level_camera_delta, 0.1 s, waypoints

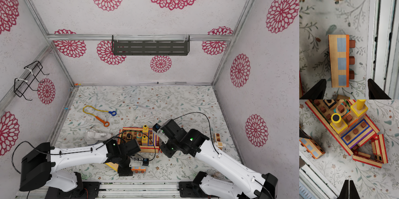R 64 717 293, -32 90 30, 68 0 73, 3. L -108 834 223, 23 97 -5, -3 -4 -100, 67. Camera 890, -1 77 63, 100 1 0

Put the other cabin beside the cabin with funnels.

R500500500500500500501 L514496505503499496501
